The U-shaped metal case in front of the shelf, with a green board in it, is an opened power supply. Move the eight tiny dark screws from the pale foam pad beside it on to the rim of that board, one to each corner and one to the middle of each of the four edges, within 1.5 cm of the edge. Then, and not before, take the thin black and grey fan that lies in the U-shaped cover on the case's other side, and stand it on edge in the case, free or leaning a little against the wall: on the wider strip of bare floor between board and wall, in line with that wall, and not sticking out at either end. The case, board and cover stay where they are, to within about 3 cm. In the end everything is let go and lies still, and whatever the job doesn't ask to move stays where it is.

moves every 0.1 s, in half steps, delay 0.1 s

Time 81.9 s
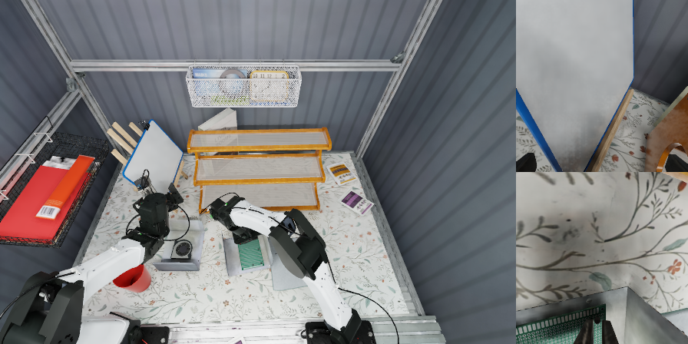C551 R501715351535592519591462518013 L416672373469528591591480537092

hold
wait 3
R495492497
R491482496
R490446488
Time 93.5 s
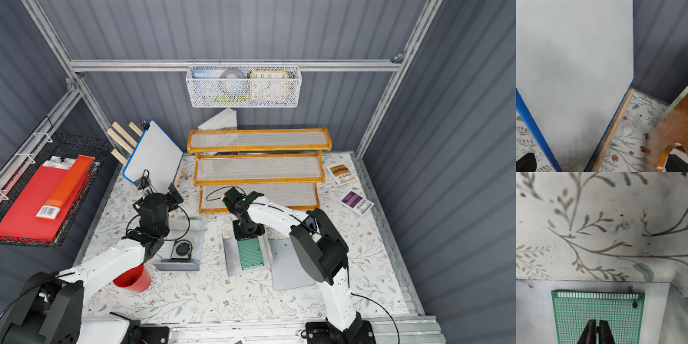C551 R493712349496600509598502520004 L416672373469528591591480537092

R505516503
R508508502
R509506500
R510506498
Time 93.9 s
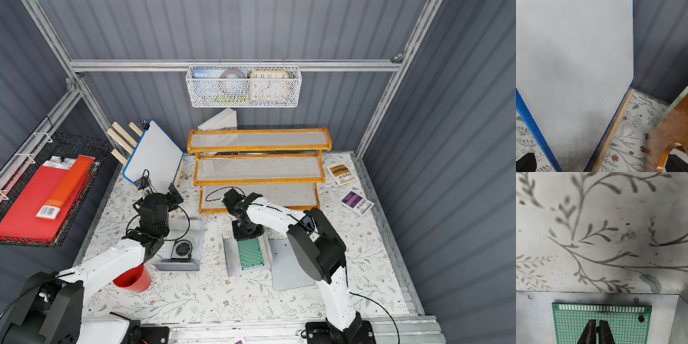C551 R493713350496599510598502520004 L416672373469528591591480537092

R510506498
R507502499
R503502499
R503500499
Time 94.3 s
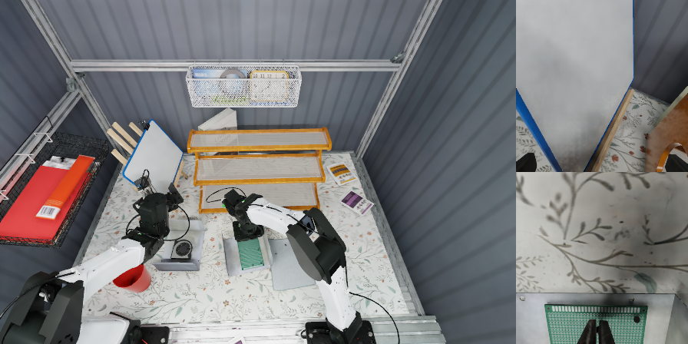C551 R494714350498599510598500520004 L416672373469528591591480537092

hold
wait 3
R496504503
R493508505
R493512505
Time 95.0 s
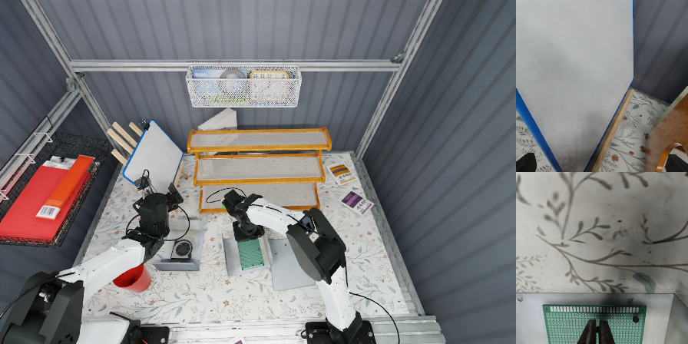C551 R494714349499599510598499520004 L416672373469528591591480537092

R493512505
R492504507
R492502507
R492502507502500501514
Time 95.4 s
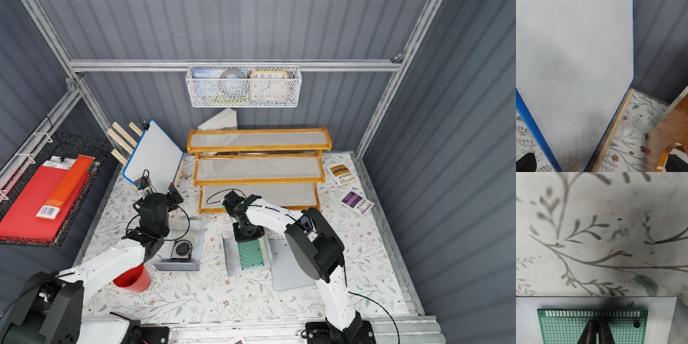C551 R494715349499600509598499520004 L416672373469528591591480537092

R492502507502500501506
R492502507
R493502505
R496502503
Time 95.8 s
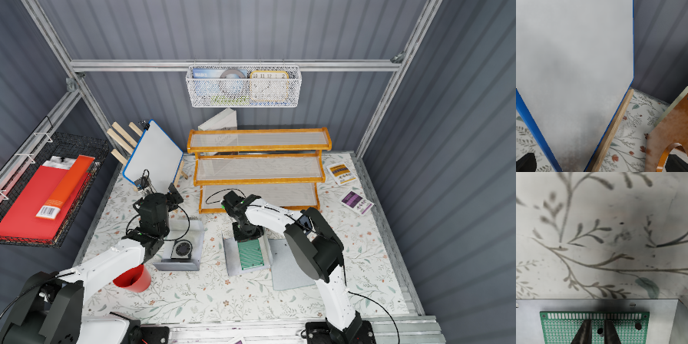C551 R494715350499599510598499520010 L416672373469528591591480537092

R496502503
hold
R500492500
R501482498
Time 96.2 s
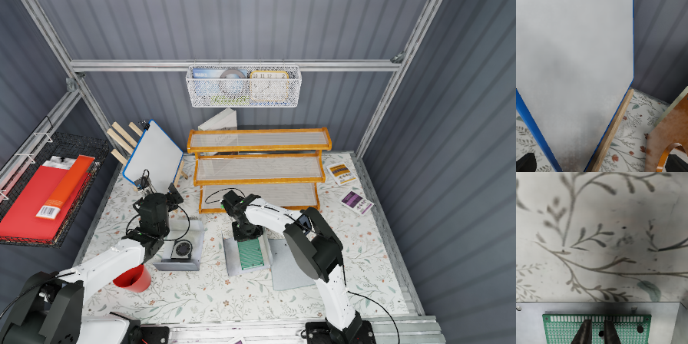C551 R493715350499599510598499520010 L416672373469528591591480537092

R515448487
R530414479
R551370469
R565328463500502504500
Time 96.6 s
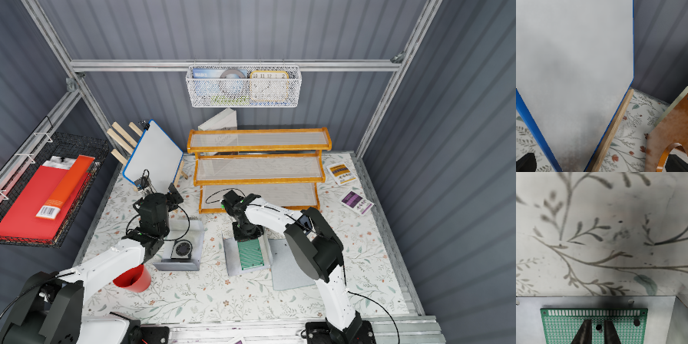C551 R495711348500600509598498520010 L416672373469528591591480537092

R575336461499526506500
R580366464497548505500
R580418464491570505500
R578452465487584505500
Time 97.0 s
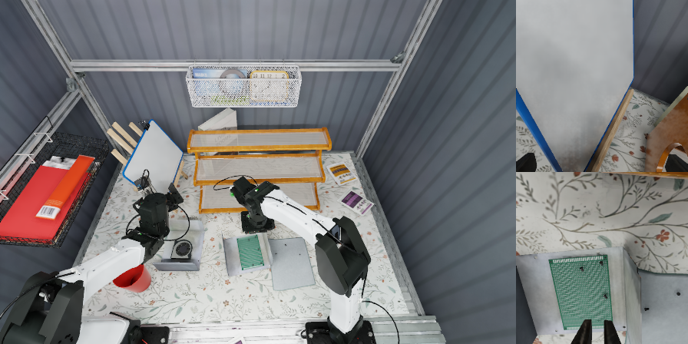C551 R504691346498599512600502502010 L416672373469528591591480537092

R579476466488594507507
R583492463488598507507
R587508459491600509505
R586518462495600511500
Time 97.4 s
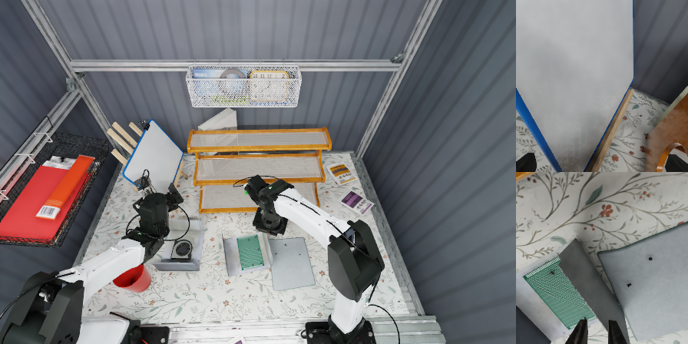C551 R518694342501600504587501451016 L416672373469528591591480537092

R592538463497598510500
R591550469501598512500
R585556473502590510500
R578556478505584512500
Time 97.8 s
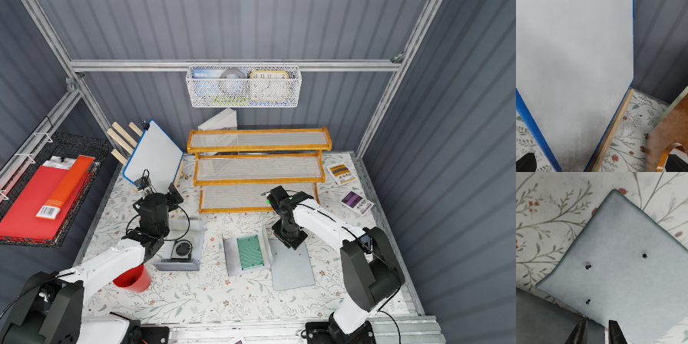C551 R533705336502600499559498419016 L416672373469528591591480537092

R556540490508568511500
R542530496509554509500
R521516503510532507500
R512512504509516504500
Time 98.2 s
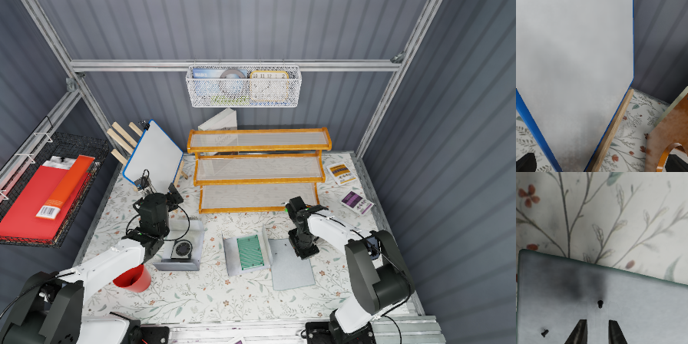C551 R542713334500600500532500405016 L416672373469528591591480537092

R505502498507508504500
R506496496505504503500
R506492492
R507490490
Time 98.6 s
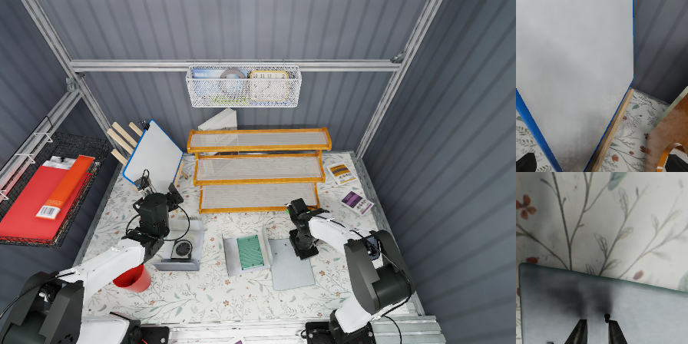C551 R541715335499600503530503405016 L416672373469528591591480537092

R508490488
R508490488
R507488490
R504488493
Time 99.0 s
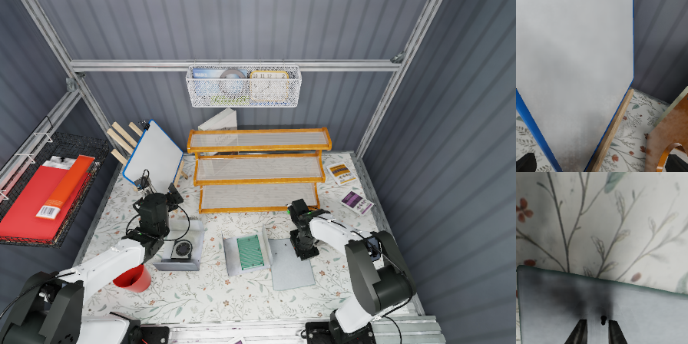C551 R542714335498600504529504404016 L416672373469528591591480537092

R503494490
R503500490
R502502492
R502500496
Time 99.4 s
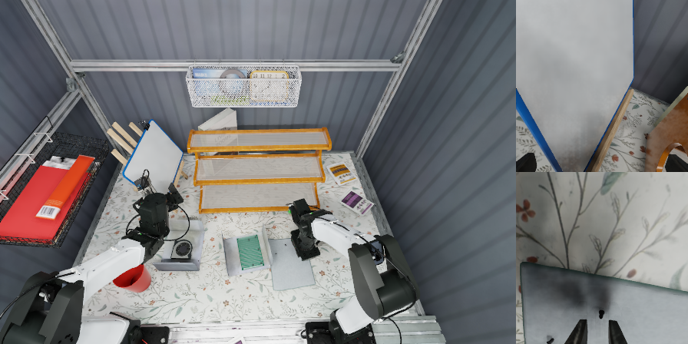C551 R542714334498600503529504404016 L416672373469528591591480537092

hold
hold
hold
hold
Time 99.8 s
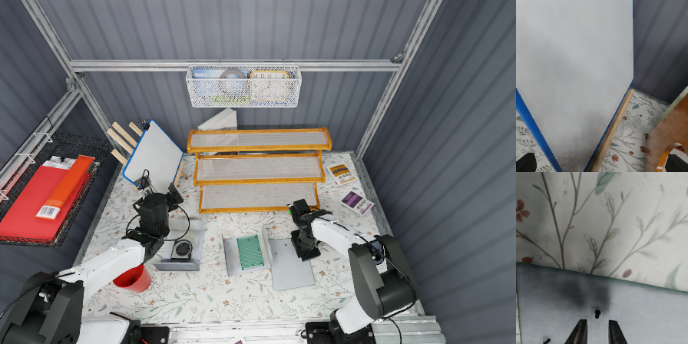C551 R542714334498600503529503404016 L416672373469528591591480537092

R498504504498500499500
R495508506496500498500
R495512506495500497500
R496516507493500496500
R496514507495500497500
R496512507495500497500
R496512507
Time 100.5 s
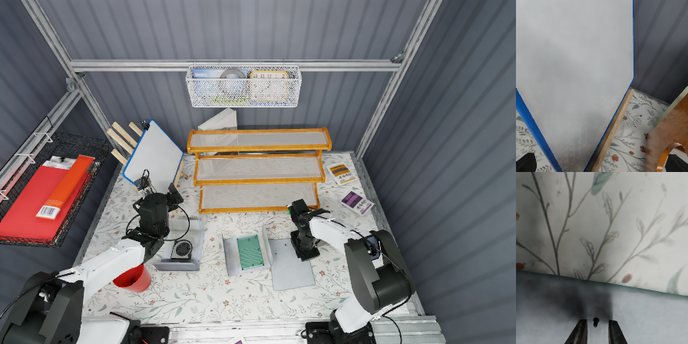C551 R542716333500600499529500404016 L416672373469528591591480537092

R496512509496498498500
R496510507
R496508507
R496506509
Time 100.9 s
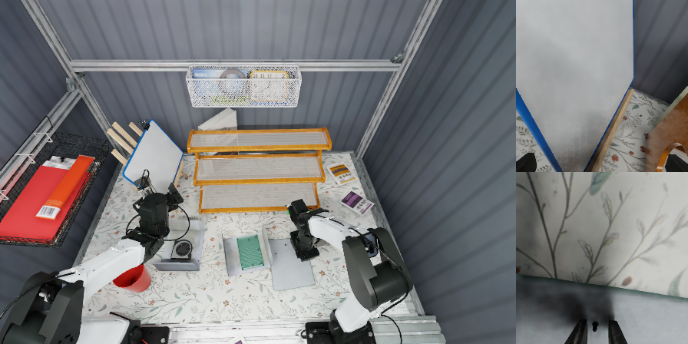C551 R542716333500600498529498404016 L416672373469528591591480537092

R496506509
R496506509
R496506507
R496506507
R496506507
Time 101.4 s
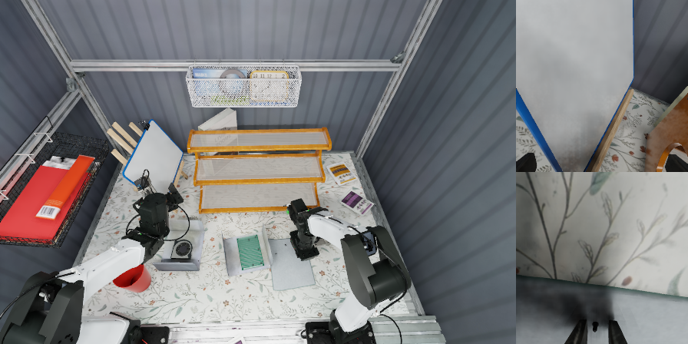C551 R542716333501600497529497404016 L416672373469528591591480537092

R496506507
R498506508502500501495
R499506506502500501495
R499506506500500500495
R499506502500500500495
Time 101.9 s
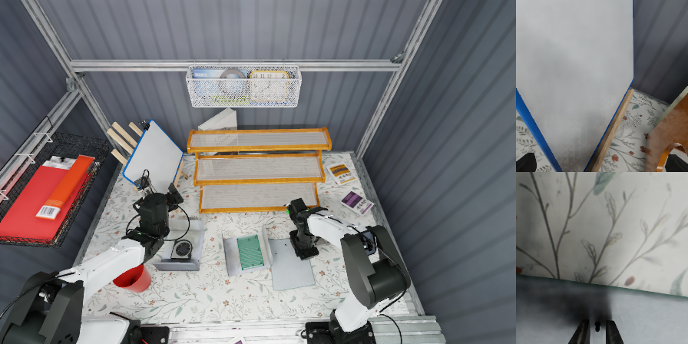C551 R542716334500600497529497404012 L416672373469528591591480537092

R497506501500500500495
R497506501500500500495
R500506500500500500495
R501506498
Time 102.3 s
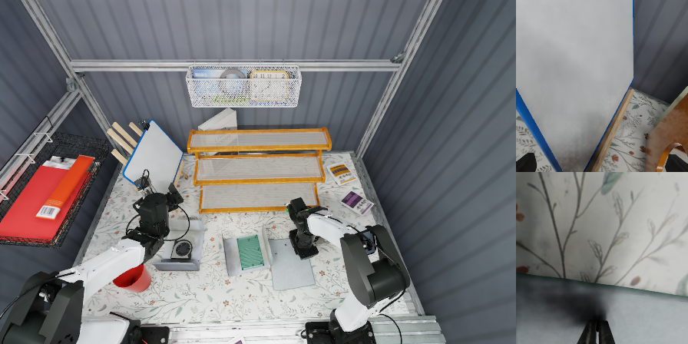C551 R542716335500600498529498404003 L416672373469528591591480537092

R501506498
R499506497
R501506498500500500507
R501494498
R504482497498498499500
R473456505503476499500
R447428512504454500500
R414398516507428499500
R400382513508412497500
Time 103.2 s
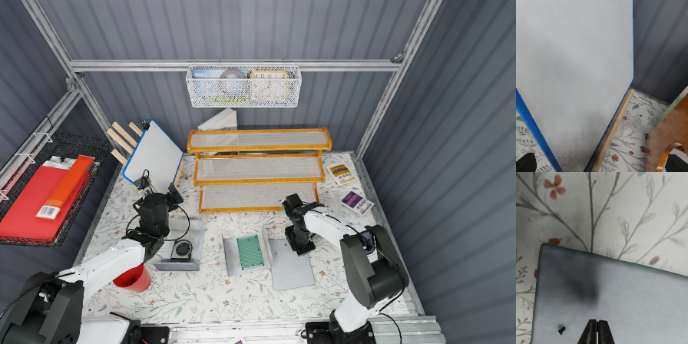C551 R534708339498600502544503410003 L416672373469528591591480537092

R403386503504404496500
R412402497503400490500
R430430488502398487500
R441448484502398487500
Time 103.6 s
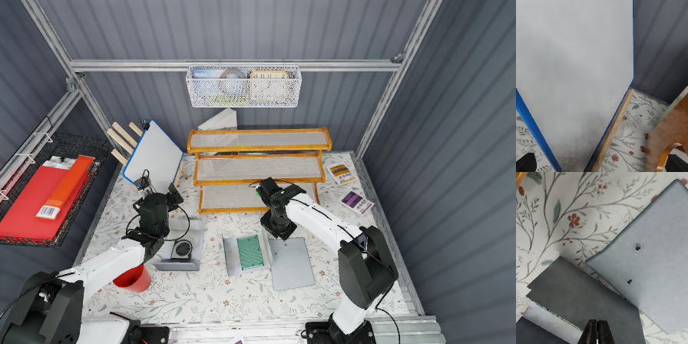C551 R514691344494599509581510443003 L416672373469528591591480537092

R453470483505396489500
R454482489506396492500
R454500493510396494500
R449512499511398496500
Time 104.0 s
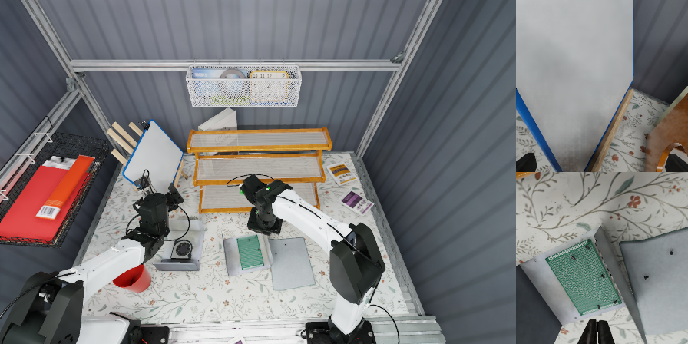C551 R505689343493599508599508488003 L416672373469528591591480537092

R431548513510428498500
R413580526508458502500
R410594533507480504500
R416588534508490506500
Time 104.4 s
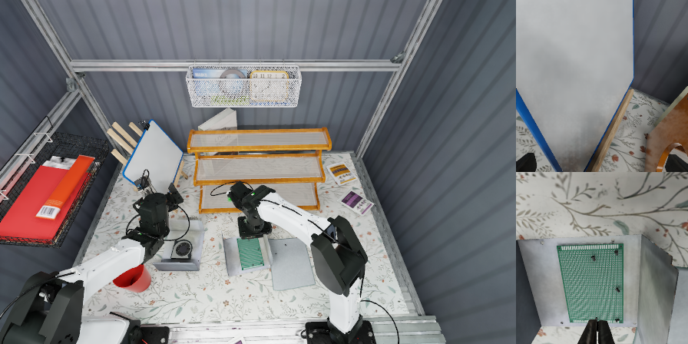C551 R495703343495600505598504517003 L416672373469528591591480537092

R435554532509494509500
R449530531511498510500
R463514524511500510500
R474512516509500509500
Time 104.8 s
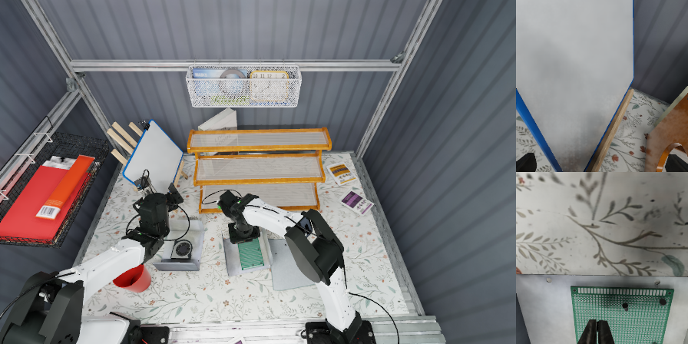C551 R489713346494600506598505519003 L416672373469528591591480537092

R481506511506500505500
R487504505
R494502499
R494500499
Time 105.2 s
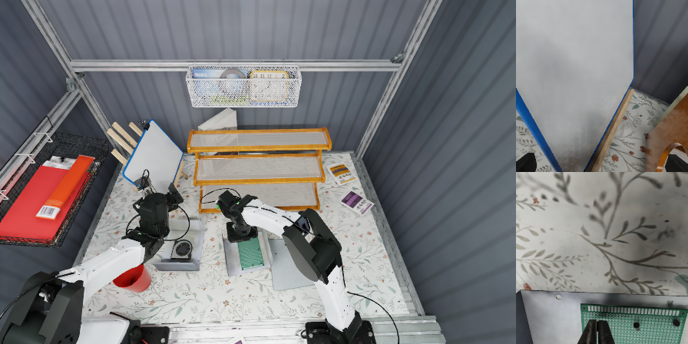C551 R487714348492599508598506519003 L416672373469528591591480537092

R494496499
R494496499
R496496500
hold
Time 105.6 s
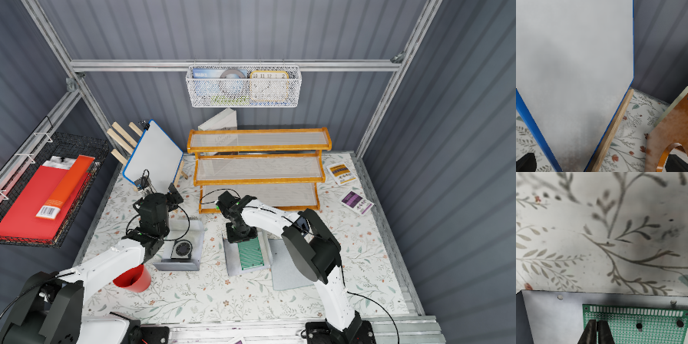C551 R486714347492599508598506520003 L416672373469528591591480537092

hold
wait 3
R496500504
R492502507
R492504507
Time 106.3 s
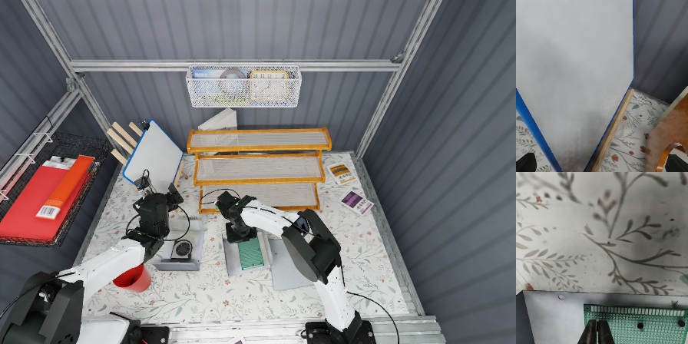C551 R486714348492599509598506519003 L416672373469528591591480537092

R493506505
R497508501
R497510501
R497508501
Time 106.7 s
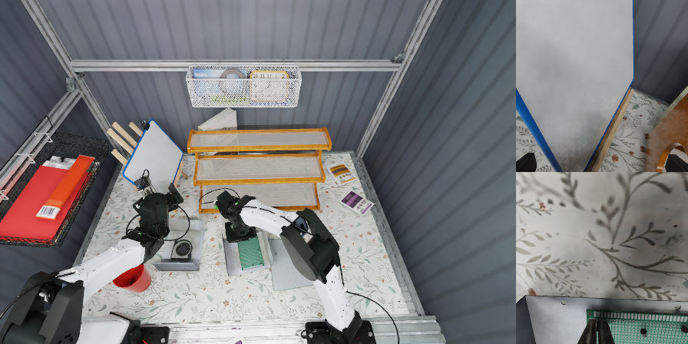C551 R486714348492599509598507519003 L416672373469528591591480537092

R497506501
R500506500498498499514
R500506500498498499506
R500506500
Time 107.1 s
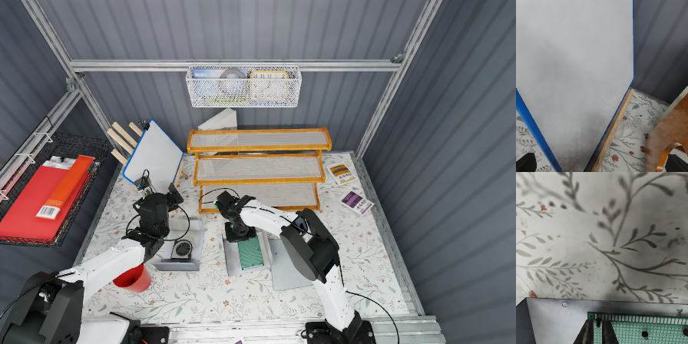C551 R485715349492599509598507519013 L416672373469528591591480537092

hold
hold
hold
hold
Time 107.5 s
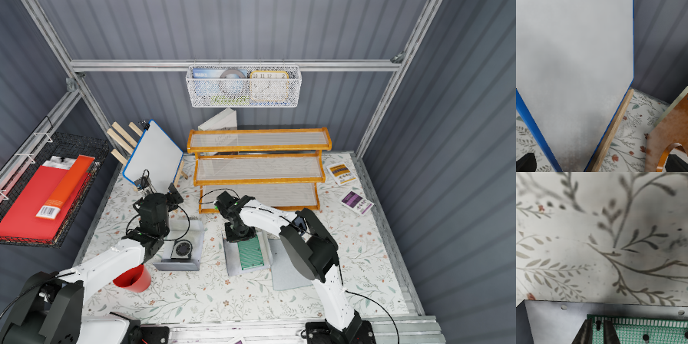C551 R485715349492599509598507519009 L416672373469528591591480537092

R504486497
R506470496501500498500
R526472488497500492500
R548476479495500487500
R560482474495500484495
R563484471495498484495
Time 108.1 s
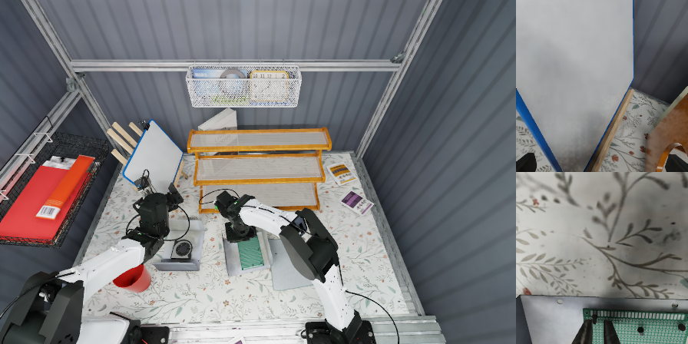C551 R488715347496600507598503520005 L416672373469528591591480537092

R555484474495498488495
R550488480496500494500
R540488486
R532488489
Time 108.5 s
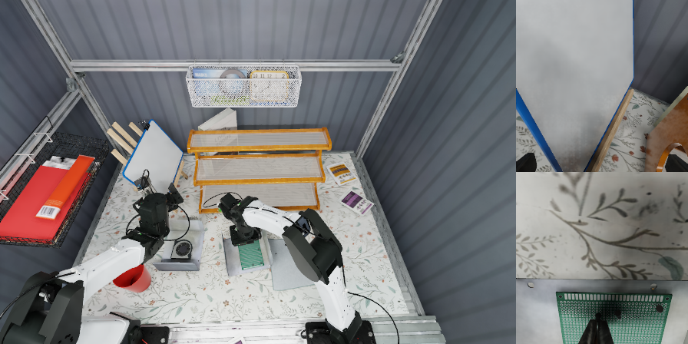C551 R493715345498600505598501520002 L416672373469528591591480537092

R524488492499500497507
R522488491
R519488494
R511488496
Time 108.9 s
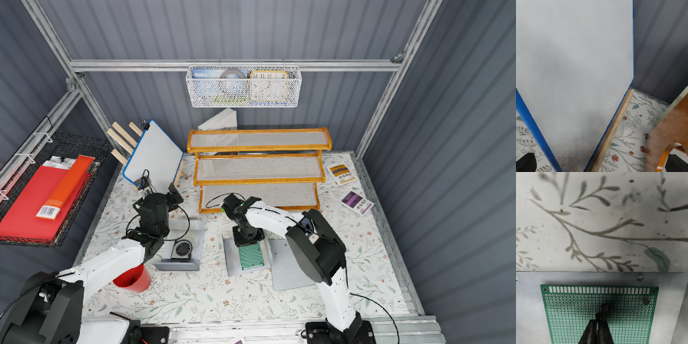C551 R495715344500600504598499520002 L416672373469528591591480537092

R500490500
R497492501
R497498501
hold
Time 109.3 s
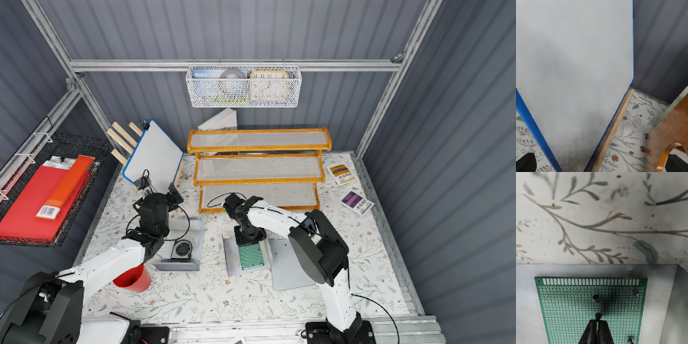C551 R496713344500600505598499520002 L416672373469528591591480537092

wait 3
R480498504502500505500
R463496506504500511500
R453496510505502513500
R445496515506502514500
R441500515507502517500
R445508517506502514500
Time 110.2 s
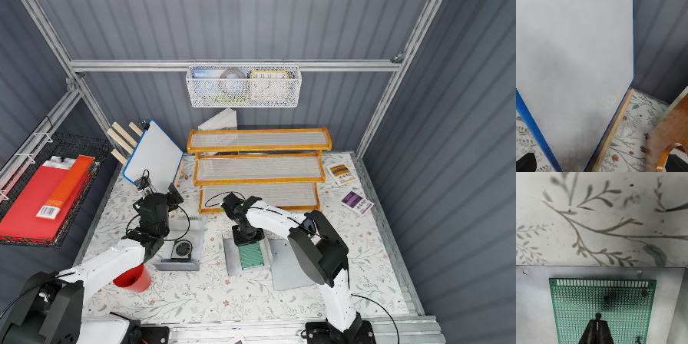C551 R492712345496600508598502521002 L416672373469528591591480537092

R458514513504504511500
R469514509500504509500
R474516507499504506500
R478516505497502505500
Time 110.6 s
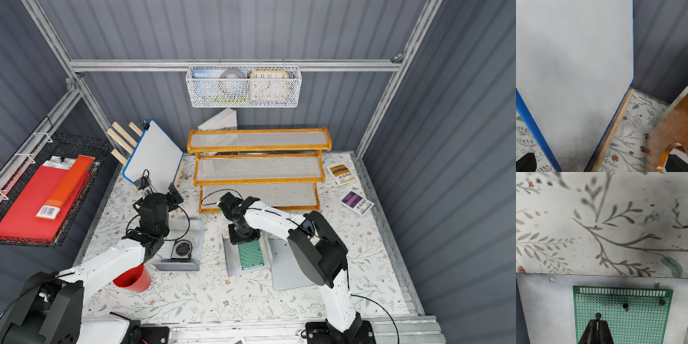C551 R489712346493599510598505521002 L416672373469528591591480537092

R479516503
R480518504
R483516503
R488510501
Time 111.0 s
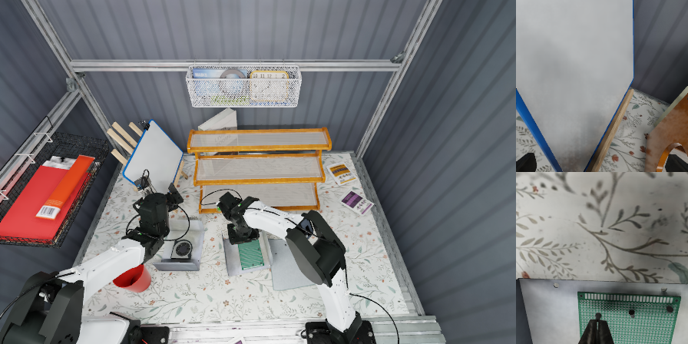C551 R488714346492599509598506520002 L416672373469528591591480537092

R493502501
R496498500
hold
hold
